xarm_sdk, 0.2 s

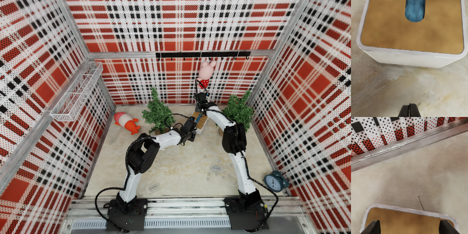R 609 -158 111, 68 -20 -70, -34 -94 -6, 56. L 417 -48 70, 59 -31 -75, -43 -90 3, 0. Camera -121 55 879, 65 0 -76, -1 -100 0
right.set_servo_cartesian([608.7, -158.2, 110.7, -175.3, -45.0, -23.4])
right.set_gripper_position(544)
left.set_servo_cartesian([417.1, -47.9, 69.8, 177.4, -41.6, -23.9])
left.set_gripper_position(0)

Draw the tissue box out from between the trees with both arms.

right.set_servo_cartesian([610.4, -162.4, 107.6, -176.0, -45.3, -24.2])
right.set_gripper_position(541)
left.set_servo_cartesian([420.0, -46.0, 68.5, 176.7, -41.0, -23.1])
